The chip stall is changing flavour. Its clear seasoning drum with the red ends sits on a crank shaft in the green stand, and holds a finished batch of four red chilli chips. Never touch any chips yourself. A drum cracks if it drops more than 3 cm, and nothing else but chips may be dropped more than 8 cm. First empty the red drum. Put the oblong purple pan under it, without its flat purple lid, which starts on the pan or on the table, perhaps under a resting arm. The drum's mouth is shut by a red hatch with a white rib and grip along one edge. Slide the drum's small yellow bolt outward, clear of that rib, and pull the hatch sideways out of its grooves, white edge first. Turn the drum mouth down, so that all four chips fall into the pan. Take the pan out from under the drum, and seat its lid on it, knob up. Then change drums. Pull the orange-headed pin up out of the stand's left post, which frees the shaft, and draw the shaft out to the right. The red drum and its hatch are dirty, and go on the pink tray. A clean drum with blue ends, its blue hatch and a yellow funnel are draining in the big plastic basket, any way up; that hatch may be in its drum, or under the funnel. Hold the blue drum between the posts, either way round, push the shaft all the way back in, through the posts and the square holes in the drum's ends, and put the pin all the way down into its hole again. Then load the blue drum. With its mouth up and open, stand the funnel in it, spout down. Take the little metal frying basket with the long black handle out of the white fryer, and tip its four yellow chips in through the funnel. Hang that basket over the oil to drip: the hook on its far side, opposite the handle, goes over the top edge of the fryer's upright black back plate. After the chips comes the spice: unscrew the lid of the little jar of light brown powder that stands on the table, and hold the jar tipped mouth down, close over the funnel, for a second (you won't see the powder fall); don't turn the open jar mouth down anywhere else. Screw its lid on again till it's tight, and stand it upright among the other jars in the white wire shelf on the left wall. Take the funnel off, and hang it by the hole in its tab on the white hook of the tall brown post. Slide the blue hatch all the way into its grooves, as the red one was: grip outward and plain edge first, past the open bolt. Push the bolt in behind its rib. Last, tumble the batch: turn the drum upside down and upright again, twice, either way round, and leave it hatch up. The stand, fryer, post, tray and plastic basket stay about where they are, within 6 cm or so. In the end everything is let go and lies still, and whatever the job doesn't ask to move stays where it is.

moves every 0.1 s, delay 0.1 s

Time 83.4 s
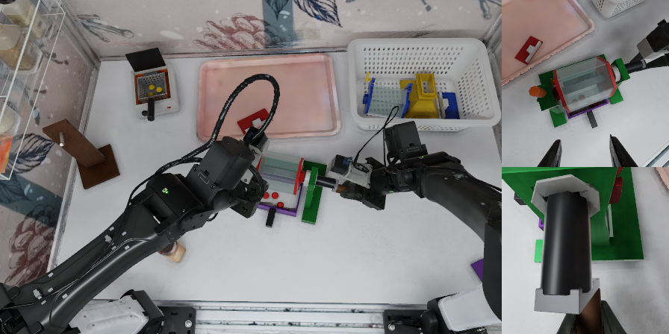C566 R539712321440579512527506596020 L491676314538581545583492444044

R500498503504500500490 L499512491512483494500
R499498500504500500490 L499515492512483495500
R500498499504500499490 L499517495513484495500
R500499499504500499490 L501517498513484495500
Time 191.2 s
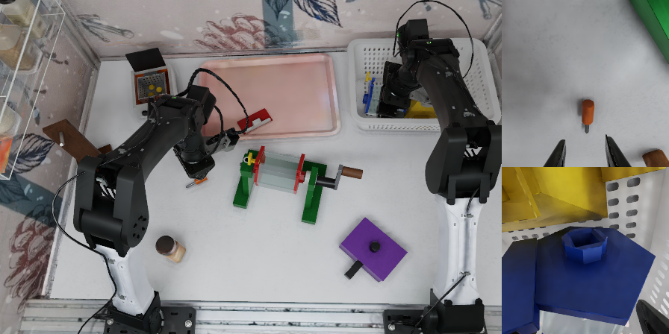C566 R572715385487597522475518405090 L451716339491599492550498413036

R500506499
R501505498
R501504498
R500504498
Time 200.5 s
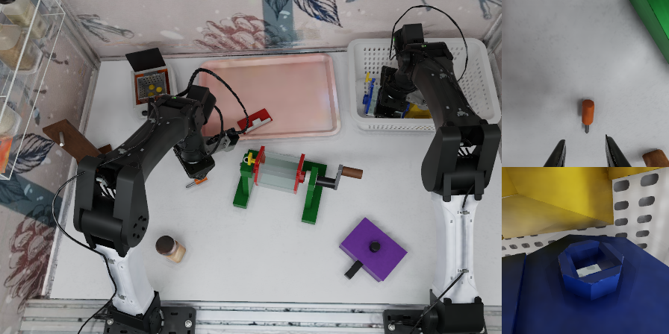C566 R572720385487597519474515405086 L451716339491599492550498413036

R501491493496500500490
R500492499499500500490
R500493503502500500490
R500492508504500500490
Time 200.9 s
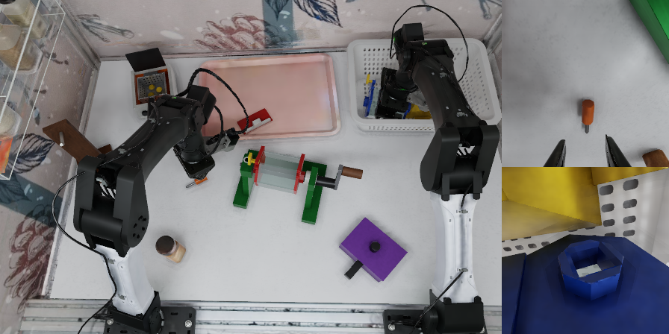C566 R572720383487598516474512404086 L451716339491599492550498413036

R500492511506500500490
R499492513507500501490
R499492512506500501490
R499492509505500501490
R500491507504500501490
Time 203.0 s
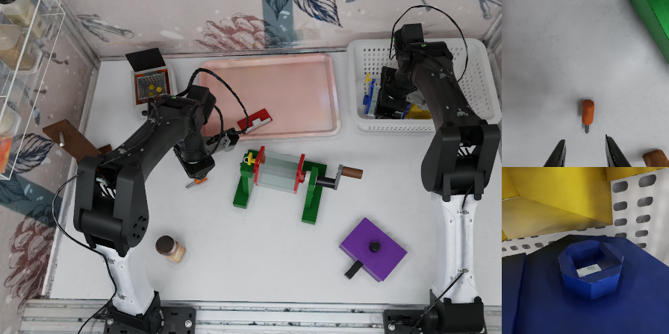C566 R572720385487597519474516405086 L451716339491599492550498413036

R507438513521500502490
R508428516525499503490
R510424518527499503490
R511423520527499503490
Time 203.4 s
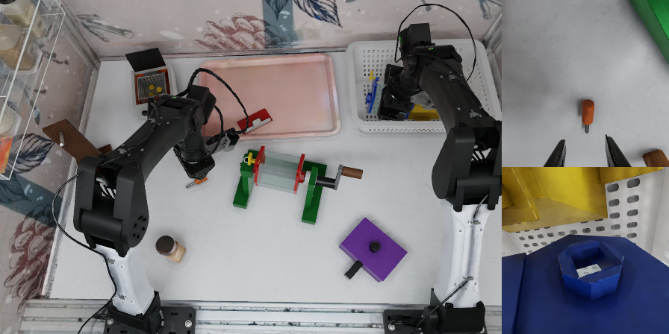C566 R572712383487595528474524407086 L451716339491599492550498413036

R510426520527498503490
R507432517525498503490
R506435515524497502490
R505439515522497502490
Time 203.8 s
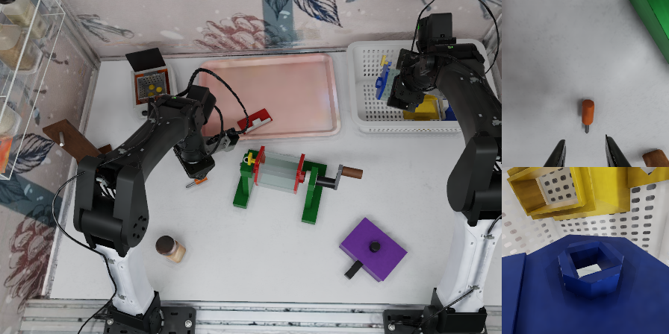C566 R576700385487589543472538412086 L451716339491599492550498413036

R505441515522497502490
R504448514519498502490
R504453512517498501490
R503458512515498501490
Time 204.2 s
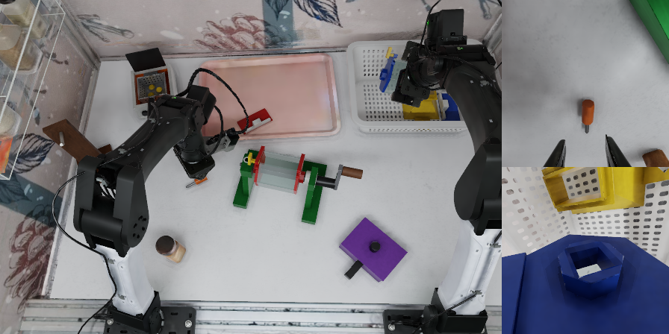C566 R577693386486585551472546416086 L451716339491599492550498413036

R502461510514497501490
R502462510513498501490
R502461509513498501490
R502460510513498501490
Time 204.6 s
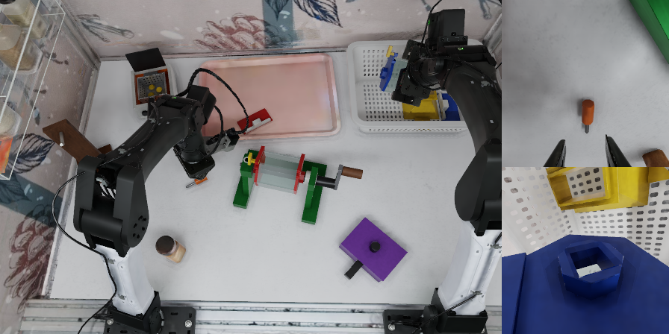C566 R577693386486585552472547416086 L451716339491599492550498413036

R502460510513498501490
R502460510513498501490
R502460510513498501490
R502460510513498501490
R502463509512498501490
R502472508510498500490
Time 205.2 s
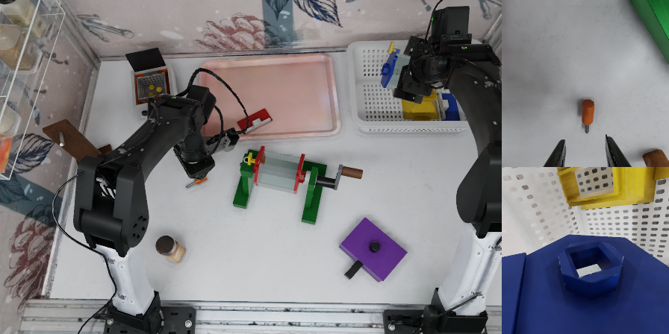C566 R577688387485582555472550418086 L451716339491599492550498413036

R500486506506499500490
R499497504
R499501503
R499502502
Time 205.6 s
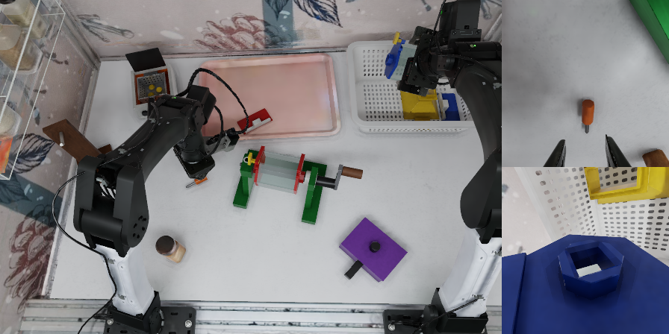C566 R577682389485578561473556422086 L451716339491599492550498413036

R499502502
R499502502
R499502502
R499502502
R499502502
R499502502
R499503501
R499503501
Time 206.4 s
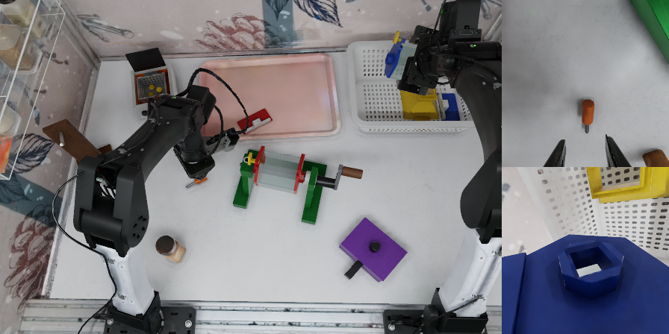C566 R577682389485578561473556422086 L451716339491599492550498413036

R499503500
R499504500
R499504500
R495501495498499499490
R491499490497498499490
R484495478496496499490
R477490467494495498490
R473487463494494498490
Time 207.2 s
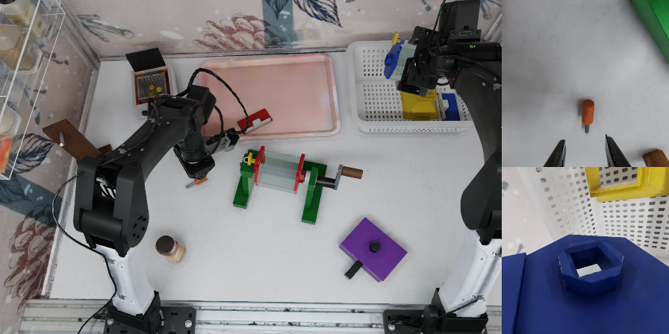C566 R576682387484578560474556421086 L451716339491599492550498413036

R471485462493494498490
R474489461492494497490
R476495459490495497490
R483501466490496497490
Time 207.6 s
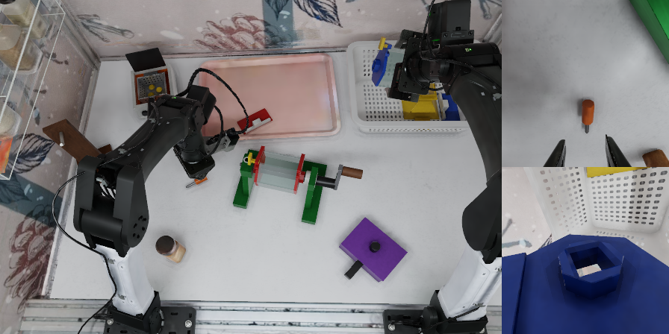C566 R566674378480579558481554418086 L451716339491599492550498413036

R482501465490496496490
R481500463490496496490
R477498458490495496490
R482498464492497496490
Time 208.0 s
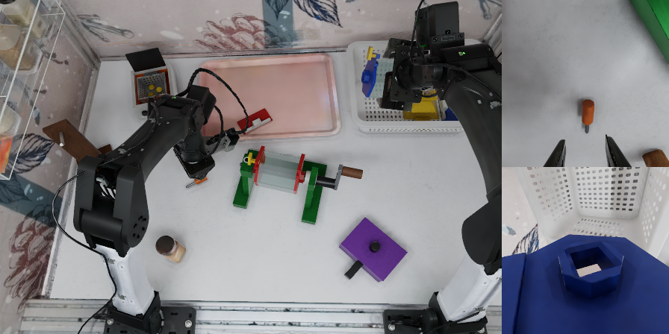C566 R558671369478583552487550414086 L451716339491599492550498413036

R482499464492497496490
R483502463491497496490
R479503459489496495490
R484505465490497496490
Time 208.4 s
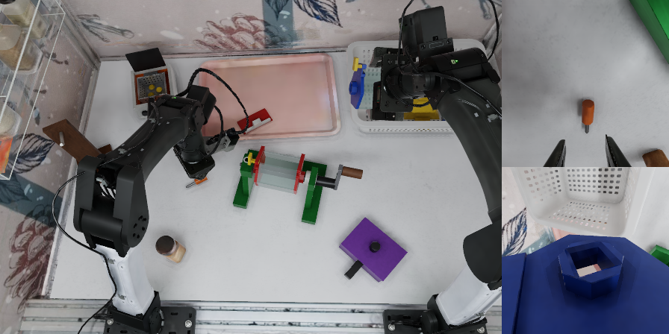C566 R550667360475584548494548412086 L451716339491599492550498413036

R484504464490496496490
R484503463491496495490
R481503458491494495490
R485504464492496495490
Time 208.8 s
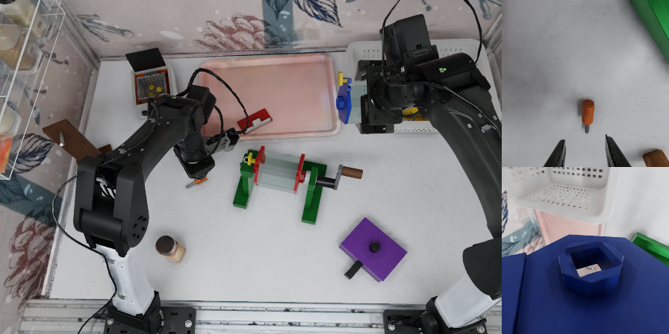C566 R542666351473587542502544410086 L451716339491599492550498413036

R485506463491495495490
R486509463491495494490
R483510458490493493490
R487510464491495494490
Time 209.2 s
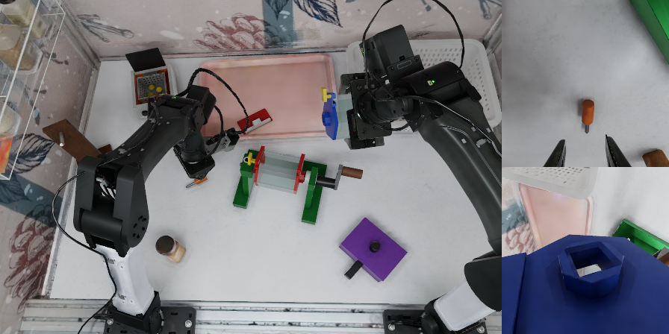C566 R534664342471588537511541409086 L451716339491599492550498413036

R487510464492494494490
R487511463492494493490
R483512459491492492490
R486511465492494493490
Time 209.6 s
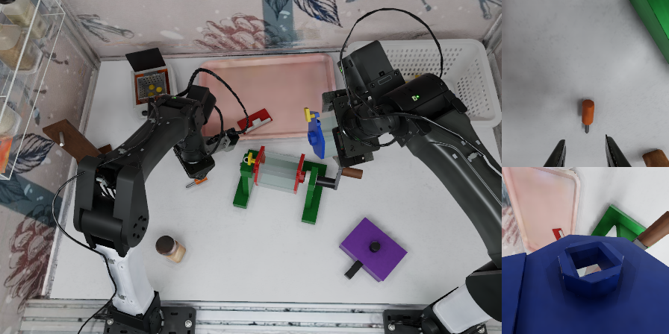C566 R526664333469590531521538410086 L451716339491599492550498413036

R487511465492494493490
R488510464492494493490
R484510460492492492490
R488509465493494493490
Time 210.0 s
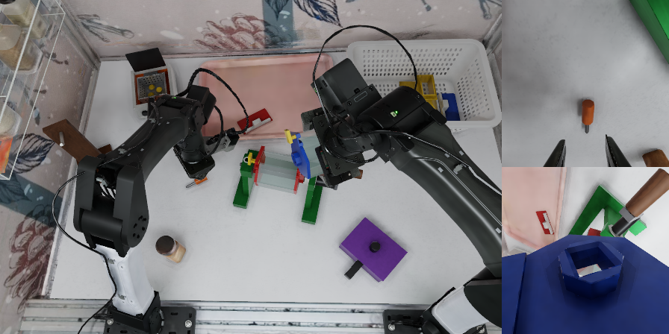C566 R520664325469592525530535411086 L451716339491599492550498413036

R488509466493494492490
R488508466493494492490
R484508462493492492490
R487507469494494493490
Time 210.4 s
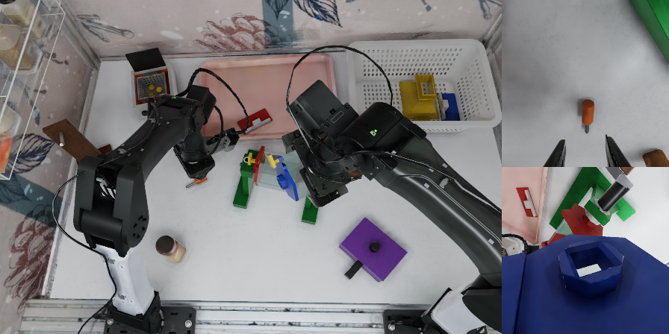C566 R511665313468593517542530415086 L451716339491599492550498413036

R486510470493494492490
R485513469493494491490
R480516465492492490490
R486516472493494490490
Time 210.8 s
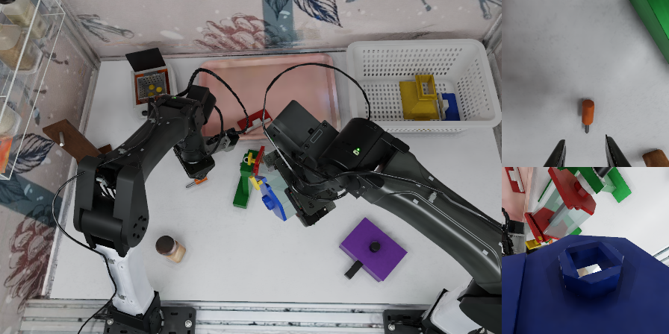C566 R503664304467594512552529419086 L451716339491599492550498413036

R488521474493495490490
R488525472493495490490
R490525474494495491490
R488535473494494491490
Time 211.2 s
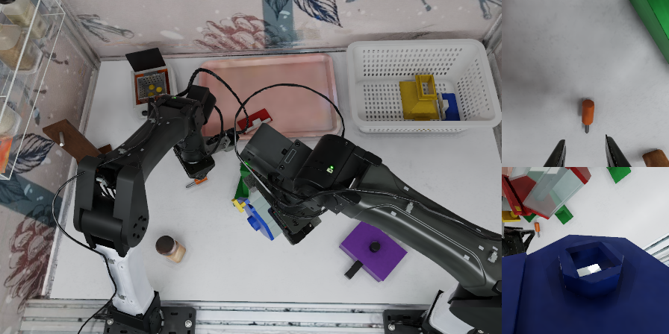C566 R497666296469595507560525424086 L451716339491599492550498413036

R489544476494495491490
R493544482494497490490
R494547486495499492490
R495551490496500493490
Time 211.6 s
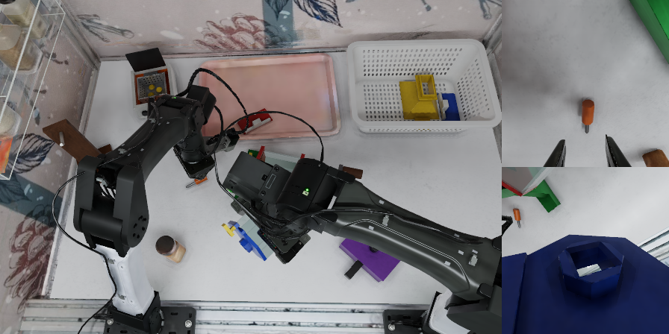C566 R492674289471596502566522428086 L451716339491599492550498413036

R498554492496500493490
R499553493497500494490
R498552495498501496490
R499556496498501496490
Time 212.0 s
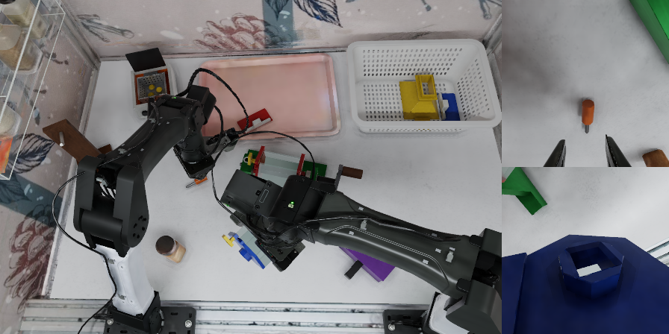C566 R491688288473596500567519428086 L451716339491599492550498413036

R500544497498501496490
R500543497498501496490
R500546497498501496490
R503550496497501494490
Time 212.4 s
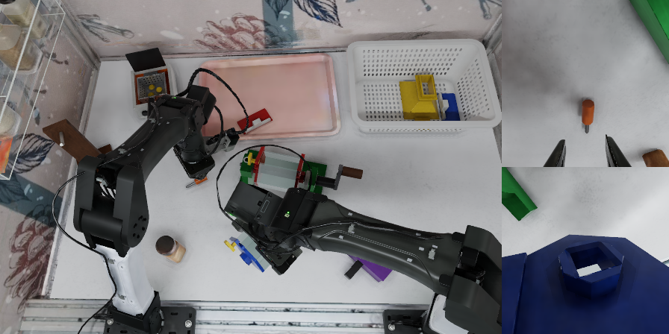C566 R490698288471596501567521429086 L451716339491599492550498413036

R505550495497502493490
R505543496497502494490
R505537496497501494490
R506530496497501494490
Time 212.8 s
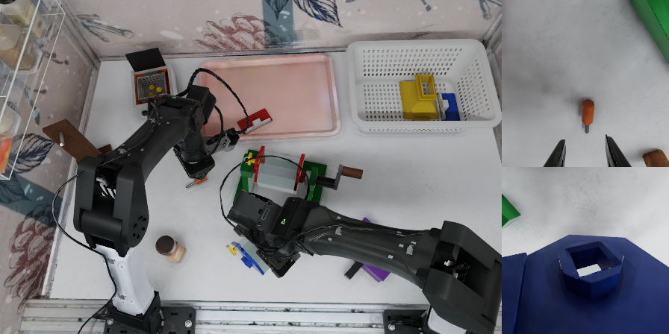C566 R490708288472596501567520429086 L451716339491599492550498413036

R507528495497501493490
R510528494497502492490
R511529494496502492490
R512528493496501491490
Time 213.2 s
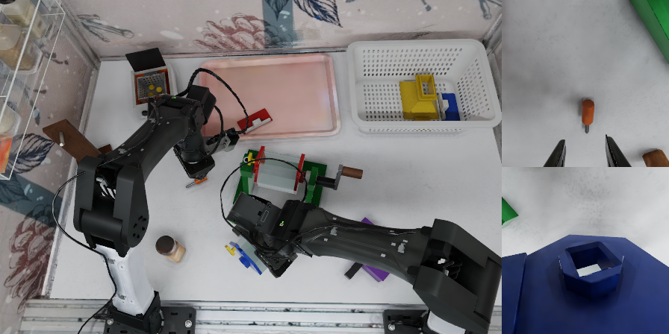C566 R489712288470595502567522429086 L451716339491599492550498413036

R512528493496501491490
R512528493496501491490
R513528493496502491490
R514527492496502491490
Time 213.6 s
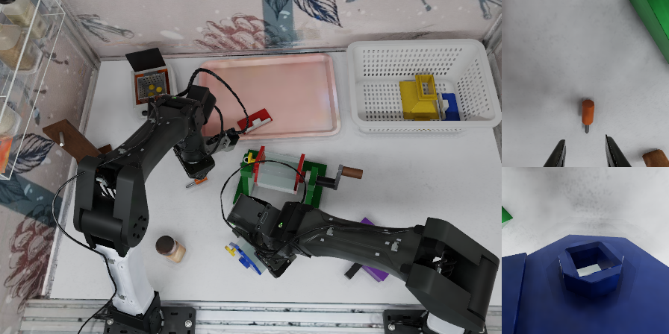C566 R488714288470595502567522429086 L451716339491599492550498413036

R514526492496502491490
R514523493496501491490
R513522493496501491490
R514521493496501491490
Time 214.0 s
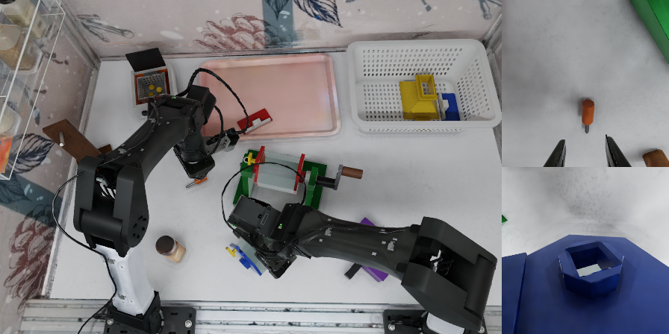C566 R488716288470595502567522429086 L451716339491599492550498413036

R514520493496502491490
R514520492496502491490
R515521492496502491490
R515521492496501491490
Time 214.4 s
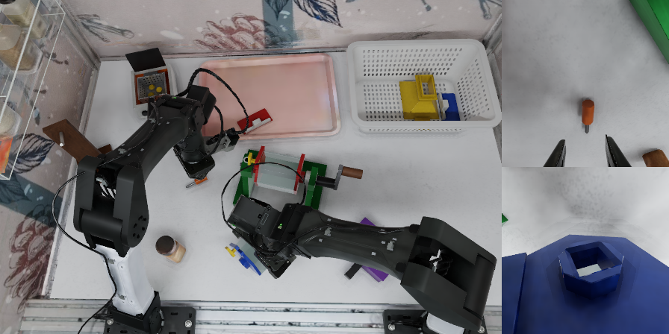C566 R488716288469595502566523429086 L451716339491599492550498413036

R515520492496501491490
R514519492496501491490
R514519492496502491490
R514519492496502491490
R514519493496502491490
R514519493496501491490
R514519492496501491490
R514519492496501491490
R514519492496502491490
R514519492496502491490
R514519493496502491490
R500500500500500500490
hold
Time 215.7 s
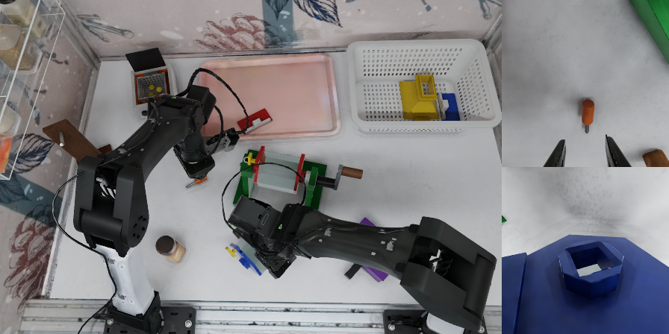C566 R488716288469595502566523429086 L451716339491599492550498413036

hold
R505503497
R507503496499500497490
R507503497499500496490
